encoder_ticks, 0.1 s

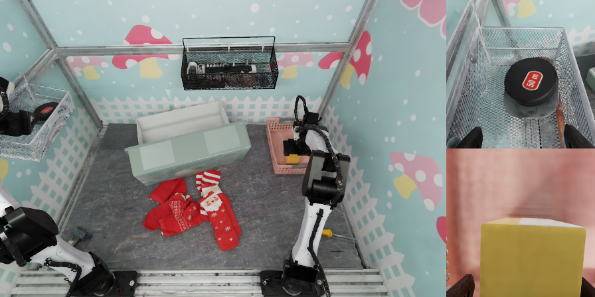R joints -13 127 102 -44 -6 -13, 504 -400 71, 37 2 -93, 1 -100 -2, 80. L joints 39 95 120 -61 27 34, 375 513 415, 84 10 -54, -2 -98 -21, 69. Camera -120 -78 881, 62 0 -78, 0 -100 0
1897,3487,3206,1549,1979,1903,80,2490,3125,3408,1351,2360,2433,69

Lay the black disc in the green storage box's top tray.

1891,3425,3254,1468,1976,1897,82,2490,3125,3408,1351,2360,2433,68
